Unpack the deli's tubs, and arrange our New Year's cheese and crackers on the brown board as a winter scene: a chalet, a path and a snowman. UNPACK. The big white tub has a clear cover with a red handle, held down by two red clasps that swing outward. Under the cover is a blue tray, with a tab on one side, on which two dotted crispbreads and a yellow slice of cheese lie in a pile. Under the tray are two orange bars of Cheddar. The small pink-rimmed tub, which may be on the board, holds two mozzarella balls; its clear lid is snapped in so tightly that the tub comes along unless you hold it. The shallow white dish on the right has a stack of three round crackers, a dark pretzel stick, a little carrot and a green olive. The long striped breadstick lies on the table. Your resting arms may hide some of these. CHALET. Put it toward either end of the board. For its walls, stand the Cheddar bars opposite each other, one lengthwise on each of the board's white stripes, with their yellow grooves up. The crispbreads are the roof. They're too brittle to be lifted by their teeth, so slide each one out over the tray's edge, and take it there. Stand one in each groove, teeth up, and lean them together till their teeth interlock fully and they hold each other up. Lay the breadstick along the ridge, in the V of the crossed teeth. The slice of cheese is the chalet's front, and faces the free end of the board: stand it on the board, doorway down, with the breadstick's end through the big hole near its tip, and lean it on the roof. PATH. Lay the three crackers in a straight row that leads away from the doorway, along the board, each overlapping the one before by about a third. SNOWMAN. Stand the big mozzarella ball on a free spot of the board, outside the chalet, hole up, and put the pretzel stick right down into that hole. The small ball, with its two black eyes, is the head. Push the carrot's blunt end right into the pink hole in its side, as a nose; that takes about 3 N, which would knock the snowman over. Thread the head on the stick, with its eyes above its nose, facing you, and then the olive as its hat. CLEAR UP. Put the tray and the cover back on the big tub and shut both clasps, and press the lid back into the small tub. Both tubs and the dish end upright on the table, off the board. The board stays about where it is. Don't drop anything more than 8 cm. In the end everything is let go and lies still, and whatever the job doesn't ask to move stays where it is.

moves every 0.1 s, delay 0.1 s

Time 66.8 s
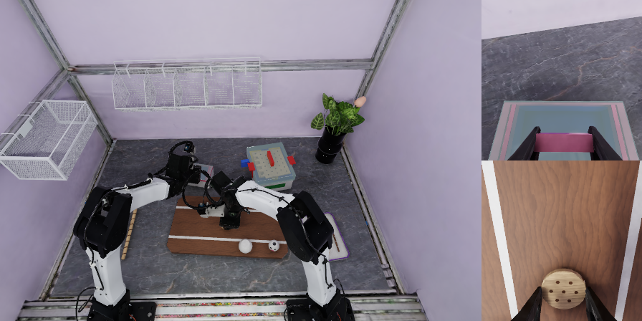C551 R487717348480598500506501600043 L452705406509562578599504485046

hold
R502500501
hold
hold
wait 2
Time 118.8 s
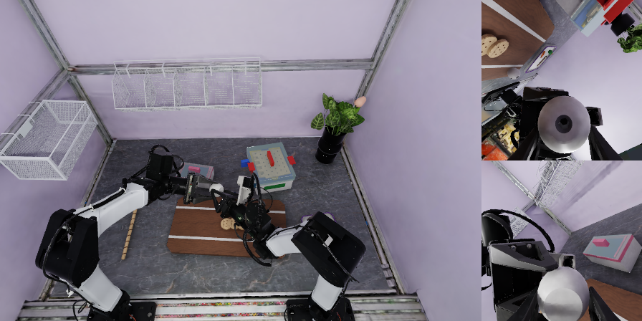C551 R478677361428496569546571553047 L482676359594534502522434571053

R502503503 L500498497
R505515508495504496490 L501491494500502497500
R505520509494504495490 L501489493500503496500
R504520509494504495490 L501490493500503497500
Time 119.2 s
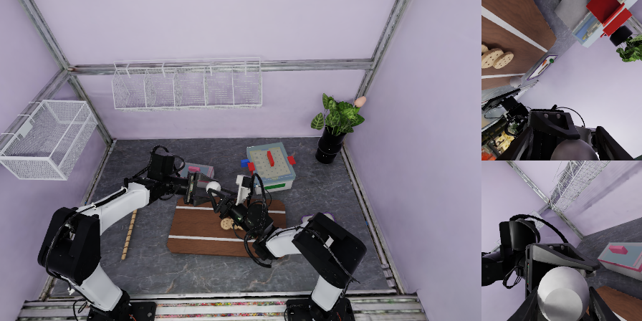C551 R477671359425488565540570559047 L481679360593537505522435573061

R503519507494503495490 L501490493500503497500
R502519506494503495490 L503492495500503497500
R502519506494503495490 L505495497500504496500
R502516506495503496490 L504495498501504497500
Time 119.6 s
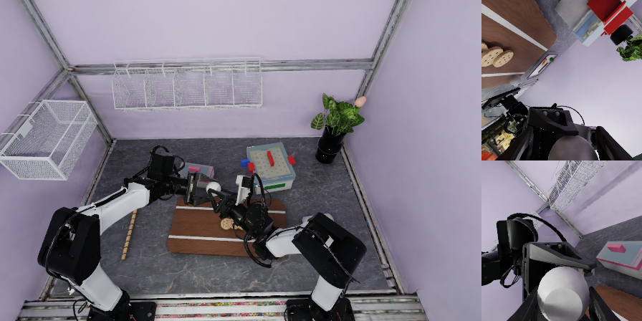C551 R477672359425489566541570558047 L481679360593536504522435573061

R502509504497501498490 L503497500501502498500
R500503501 L502499502
L501499503
R498497498 L501500503
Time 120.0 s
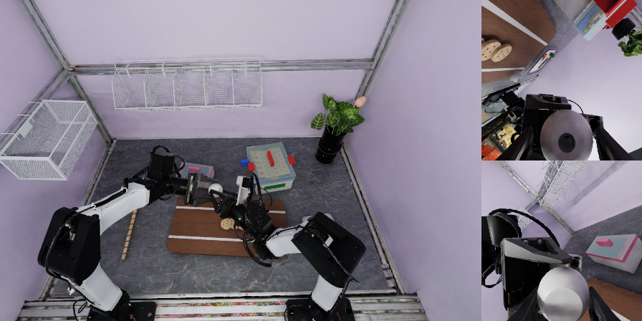C551 R478677360427496568546571553047 L482678359594534501522435572061

R498496498 L501500504
R498496498 L501500504
R498495498 L501500503
R499495499 L501500503
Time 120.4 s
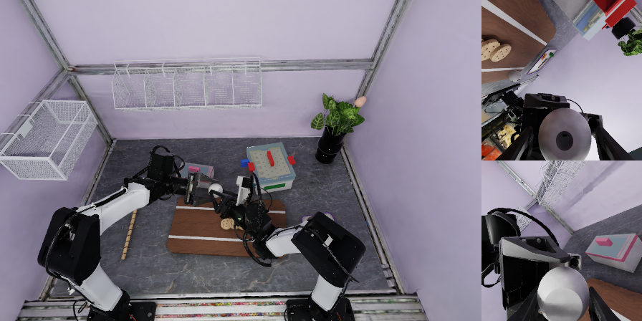C551 R478677361427497568547571553047 L482678359594534501522434572061

R499496499 L501501503
R499496499 L501501502
R499497499
hold
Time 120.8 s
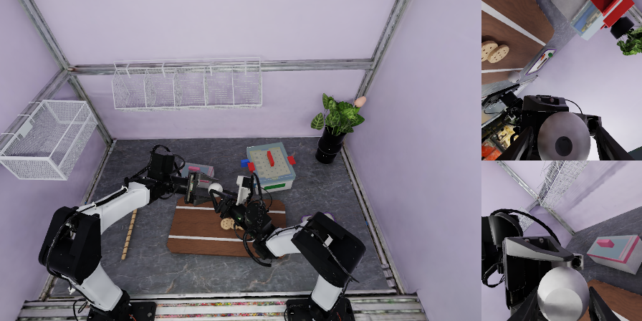C551 R478676361427495568546571553047 L482677359594533502522434572061

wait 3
L500500500
L500499499
hold
hold
L499499500500500501460
L499499500500500501460
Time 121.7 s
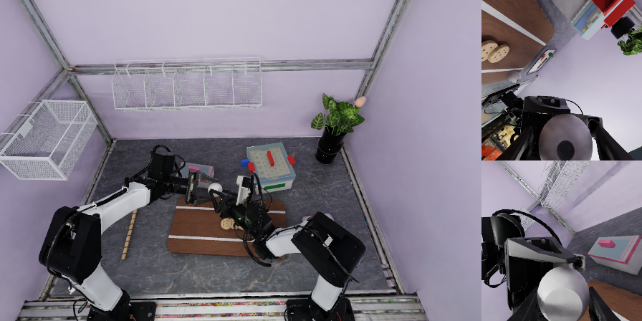C551 R478676360427495568545571554047 L482677359594533502522434572054

L499500499500500500460
L499501499500500500460
L499501499500500500460
hold
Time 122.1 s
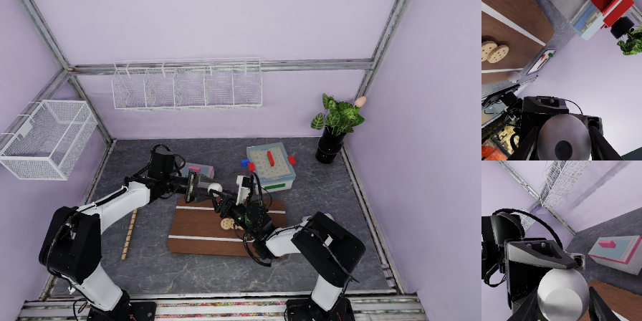C551 R478676360427495568545571554047 L482677359594534502522434571047

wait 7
R501501500500501500523
R501501500500501500523
R501501500500501500521
L501498500
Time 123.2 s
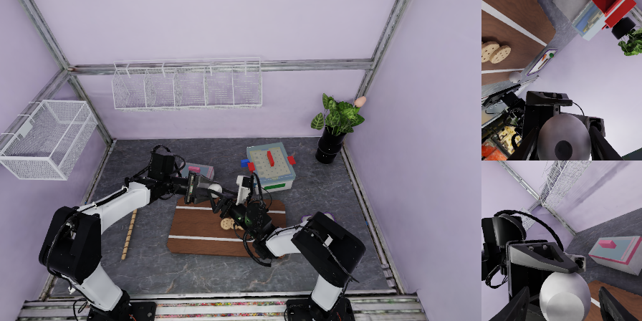C551 R478676360427494568545571554068 L482678359594534501523434572047

R501502500 L501497501
R501502500 L500497501
R501502500 L500497501
R501502500 L500497501
R511503490 L501497501
R522504480 L501497501
R535501477 L500497501
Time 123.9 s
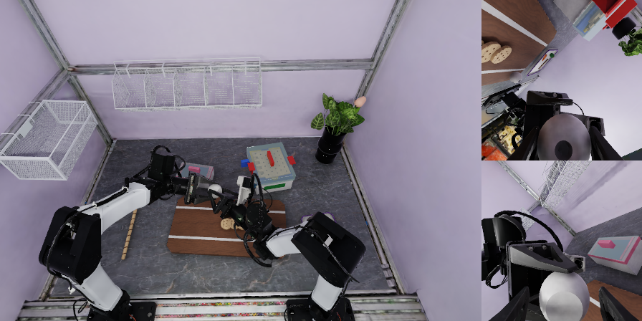C551 R479677359427496568546571553069 L482678359594534501523434572047

R541490481 L500497501
R528486490503500502500 L500497501
R526490501501500498482 L501497501
R525497509498500493482 L501497501
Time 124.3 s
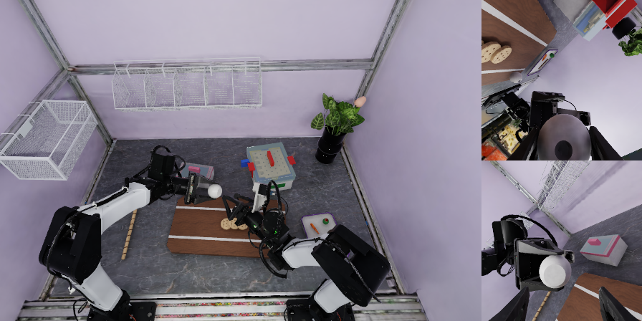C551 R491675355430494571547571552065 L482678359594534501523434572047

R526505519495503486460 L500497501
R520512524493505480460 L500497501
R511518528490504475462 L504501496507501505490
R510520530489505473482 L509505490513502510490
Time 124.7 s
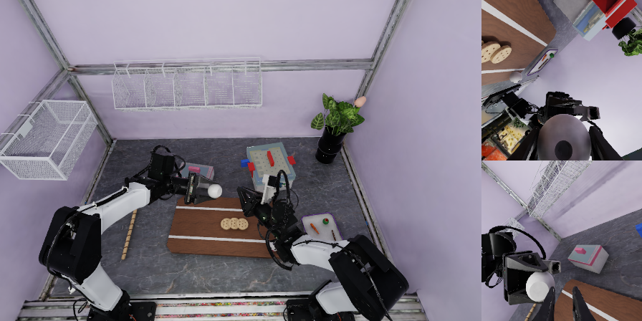C551 R499673362435502576557567548010 L482678359594534501523434572047

R514521530488505472500 L511509486518503515490
R515522529487506471500 L511511484521503517490
R517524530486505471500 L508514486522503519490
R518527531485506470500 L506517488522503520490
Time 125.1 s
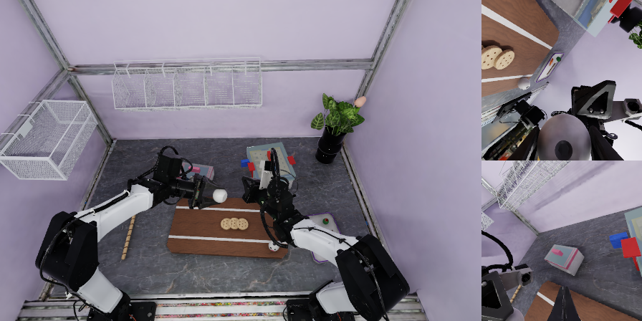C551 R502674373442521579573555539000 L487679354590544503534426559047

R520531530483505470500 L505520489522503520490
R521530528483505470500 L504520489522504521490
R522527527483503470500 L503520490523504521490
R524526526482503471500 L502519489523505521490
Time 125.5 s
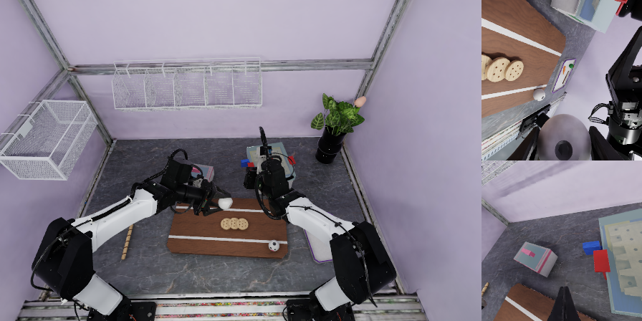C551 R506678385455543578588539529000 L491682350582557509549423540047

R524525526482502471500 L502519490523505521490
R525525524481501471500 L501520491523505521490
R525525523480500472500 L500520491522506521490
R526524521479499472500 L499520492522506521490
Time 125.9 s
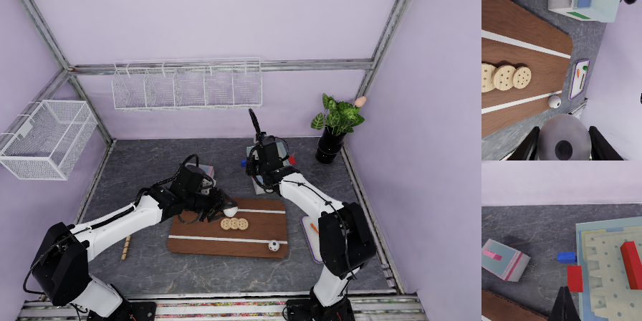C551 R511680396469559574595522523000 L495684346574566515562425521047

R521521509483499479500 L498520492522506521490
R516519496487499485500 L499519492523507521490
R511517486490499491500 L498518492523507521490
R507511490493499494500 L498518492523507522490
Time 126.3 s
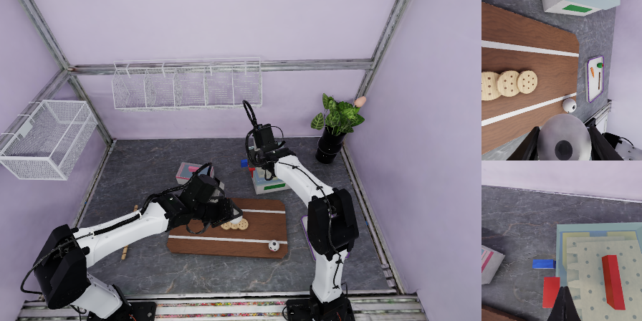C551 R515684404482573566598505521000 L498688342565573523575434500047

R504507493495499496500 L497519493523507522490
R503505495496499497500 L496519494523507522490
R502503497497500498500 L496520495523507522490
L496521496523507523490
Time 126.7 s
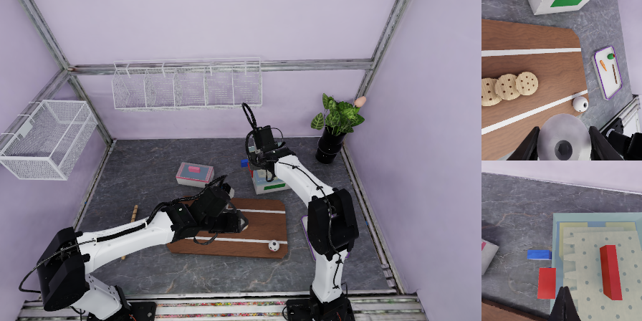C551 R517686402485576563598502521000 L501690337556576532583448479047

L496523496523507523490
L496526496523507524490
L496527497523506524490
L496527498523506524490
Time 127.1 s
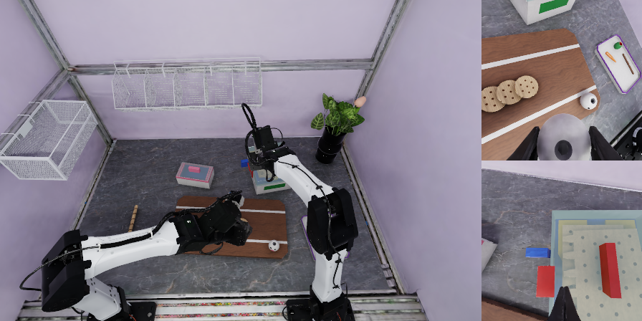C551 R517687401486578561598501521000 L504691332548576544586470459047

L496529499522506523490
L496530501522505522490
L494539504517503518490
L492543506513501514490
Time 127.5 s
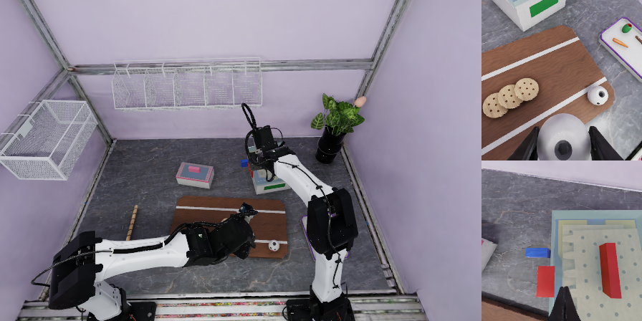C551 R517687401486578561598501521000 L507696329540574553584492447047

L490538508509499510490
L491533509507498507490
L493527509506498505490
L494527508505498504490
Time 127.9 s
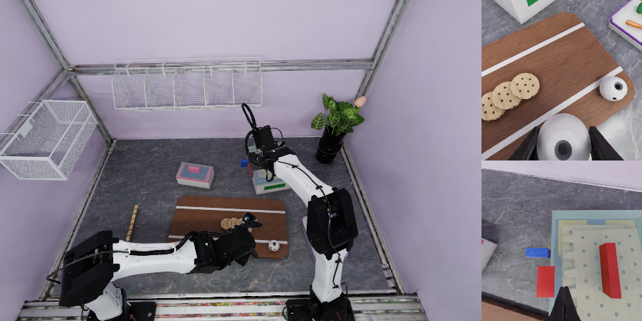C551 R517687401486578561598501521000 L506704329537574557583500445047

L492525506504498505490
L491524505503498506490
L491522505503498506490
L490523505503498506490
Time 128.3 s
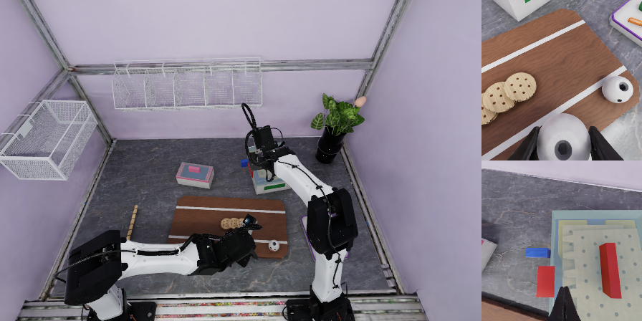C551 R517687401486578561598501521000 L507708329538573557583500445047

L489526504503498506490
L489526504503498507490
L489525504503498507490
L489521504503498506490
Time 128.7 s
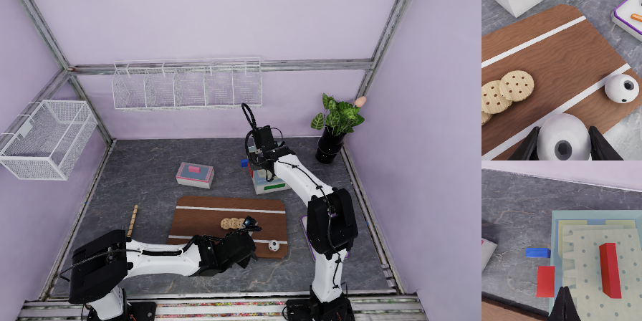C551 R517687401486578561598501521000 L507710329538573557583500445047

L489518504503497506490
L488517504503497506490
L488516504503497507490
L488516505503497507490
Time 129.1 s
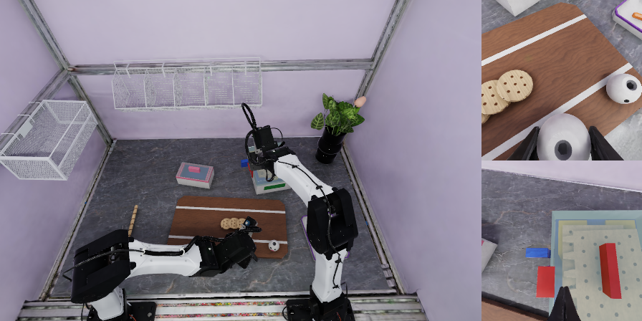C551 R517687401486578561598501521000 L507711330538572557583500445047

L488517504503498507490
L489515503502498506490
L492509502501499504490
L497503502
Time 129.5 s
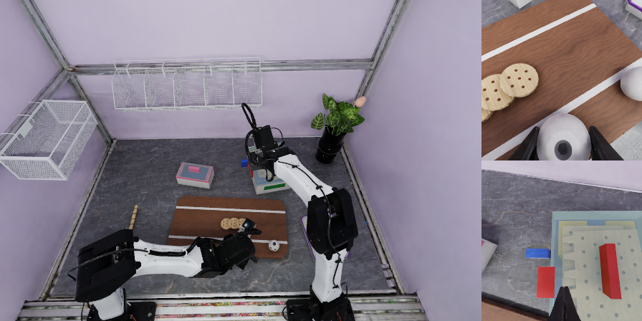C551 R517687401486578561598501521000 L505715330534573559584504446047

L498503501
L498502500
L498502500
L498502499
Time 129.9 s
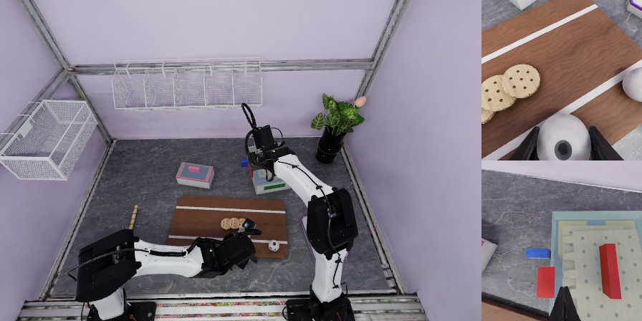C551 R517687401486578561598501521000 L505715331534572560584505446047

L498502499
L498502499
L498502499
L498502499
L498502499
L498502499
R500509500 L498502499500500501521
R501517500 L498502499500500501521
R501524500 L498502500500500501519
R502530497 L501499501
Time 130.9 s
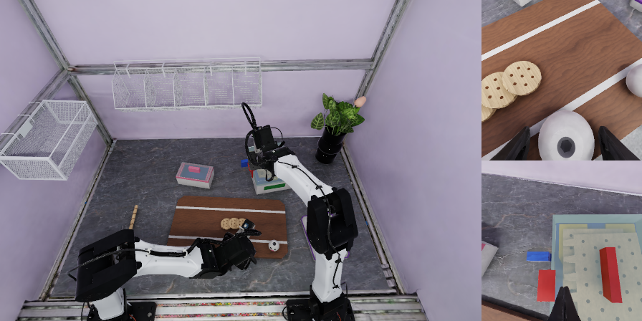C551 R517687402485576563598502521000 L504716330533573560584506446067

R502529497 L503497501
R502526497 L503497501
R502518498 L499486496
R502513497 L495475490
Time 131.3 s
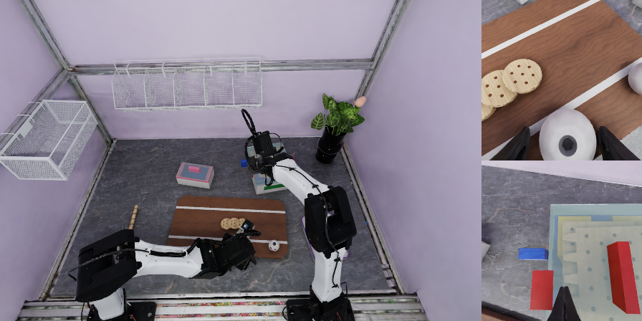C551 R517693402485577562598501521000 L504716330532573560584507446067

R502510497 L494460488
R502510496 L496445489501500497500
R503511495 L499449492500499496500
R503511494 L497453498500498497500
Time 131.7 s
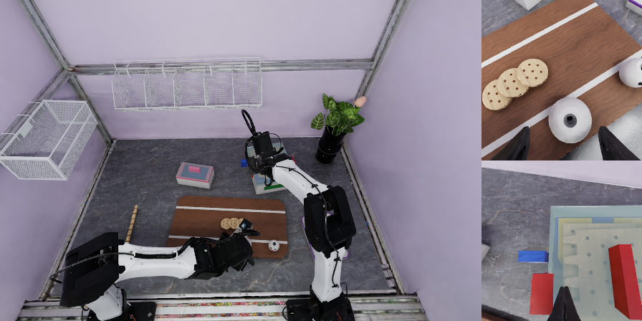C551 R517694403485576563598502521000 L502708328532574560584508446067

R503510495 L491460501
R502505497 L483467512500497498484
R501503498 L478469523501496496484
R501502498 L476473530501495495491
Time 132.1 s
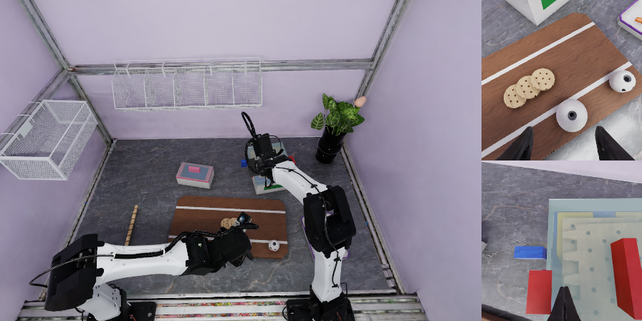C551 R517696402485577562598501521000 L499698329531574560585508448056

R501502498 L477479530501496496494
R501502498 L478483528501498496494
R501503498 L478485528501499496500
R501502498 L477483529501499495500
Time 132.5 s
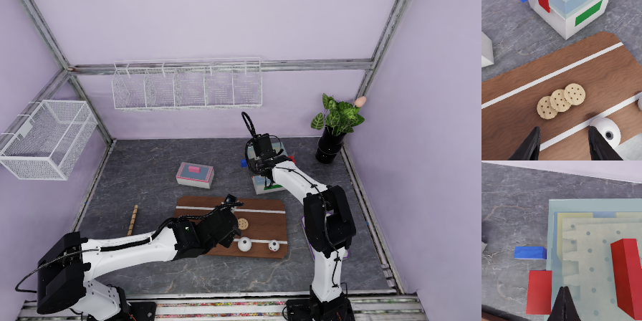C551 R517696402485577562598501521000 L490694341526572564589507456047

R501502498 L480480530503500494500
R501502498 L482478530504500493500
R501502498 L483478531504500493500
R501502498 L483478532505500493500
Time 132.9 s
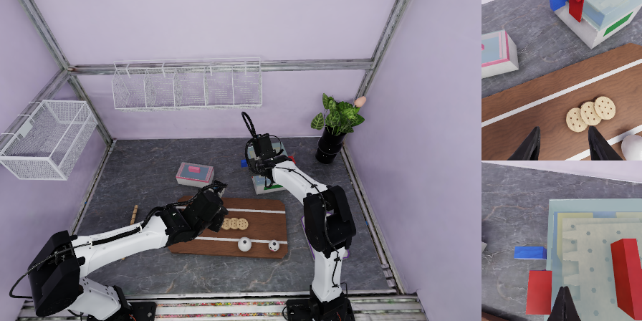C551 R517696402485577562598502521000 L481692351523572566592507461047

R501502498 L484477532505501493500
R501502498 L485475533507501493500
R501502498 L486474534508501493500
R501502498 L487473535509501493500
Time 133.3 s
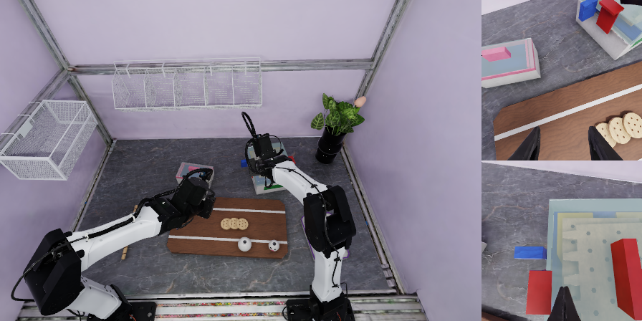C551 R517696402485577562598502521000 L470691363520570568594506466047

R501502498 L488474538509500494500
R501502498 L488476540509500494500
R501502498 L490478538509500494500
R501502498 L496481528508502495500
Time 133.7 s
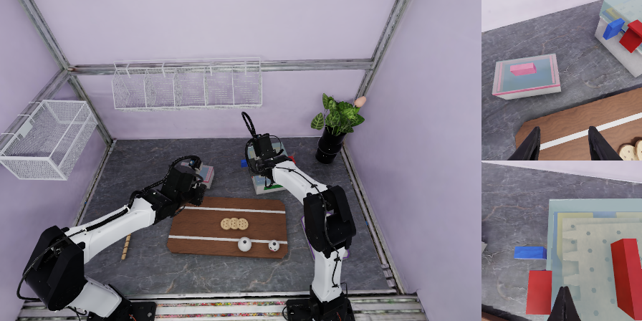C551 R517696402485577562598502521000 L462688374517567572596506471047

R501502498 L499481524508502495500
R501502498 L502480523508503495500
R501502498 L500480523508502495500
R501502498 L500481521508501495500
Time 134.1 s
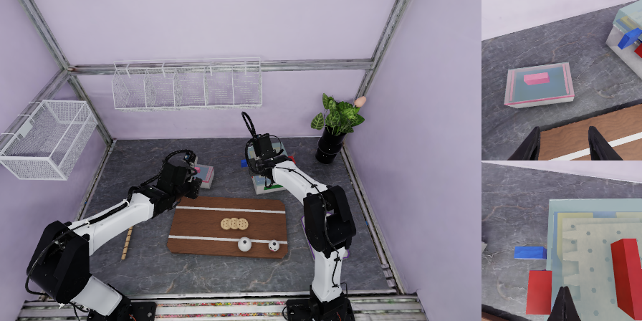C551 R517696402485577562598502521000 L457688380516565574596507473047

R501502498 L502481518507502496500
R501502498 L504481516507502496500
R501502498 L504481516507502496500
R501502498 L503481515507502495500
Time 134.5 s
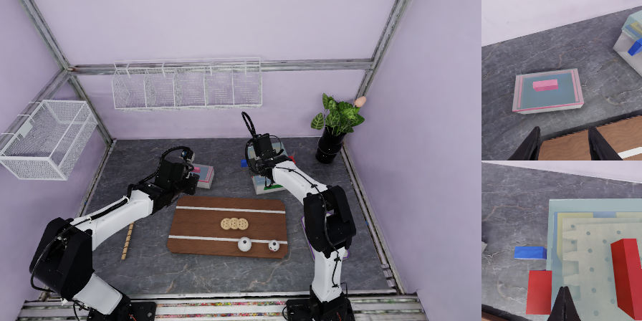C551 R517696402485577562598502521000 L455688384515563576596508475047

R501502498 L503482515506502495500
R501502498 L504482515506502495500
R501502498 L506482512506502496500
R501502498 L508482509506503496500
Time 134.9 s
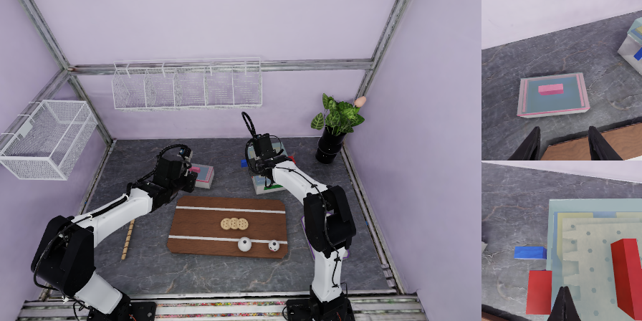C551 R517696402485577562598502521000 L453687386514562577597508476047

R501502498 L508482507505503496500
R501502498 L508482507505503496500
R501502498 L508483507505502496500
R501502498 L508483507505502496500
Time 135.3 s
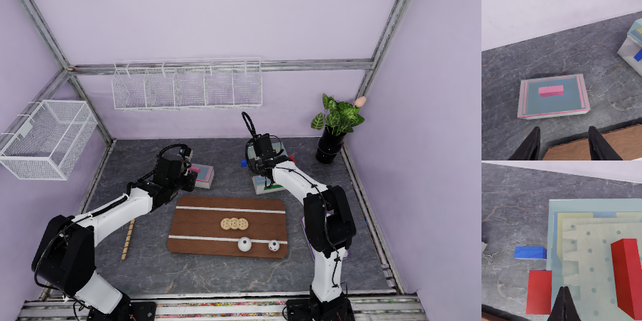C551 R517696402485577562598502521000 L453687387515562577597508475047

R501502498 L507485506504502496500
R501502498 L505490504503502497500
R501502498 L503495502
R501502498
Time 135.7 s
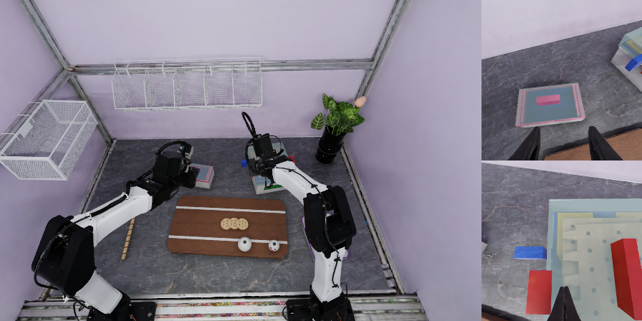C551 R517696402485577562598502521000 L455683389518559579596506474047

R501502498
R501502499
R501502499
R496503498
R492504497
R487504496
R483504496
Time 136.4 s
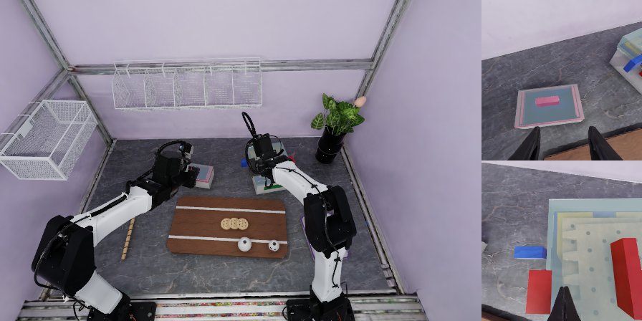C551 R517696402485577562598502521000 L455683389519558579596505473047

R480505495
R476505495
R474505495
R471505495499498502500
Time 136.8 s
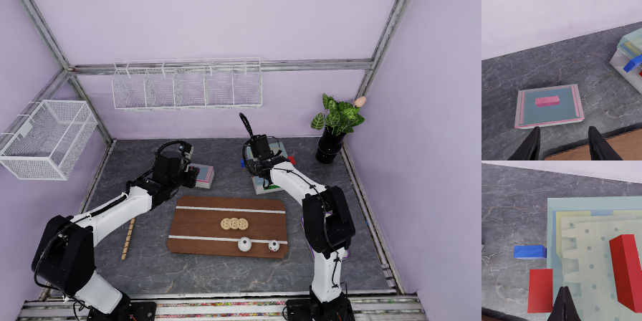C551 R517696401489577563598499518000 L455683389519558579596505473047

R473505497499497503500
R476505499499496503500
R478492498499496503500
R479478496499496503500
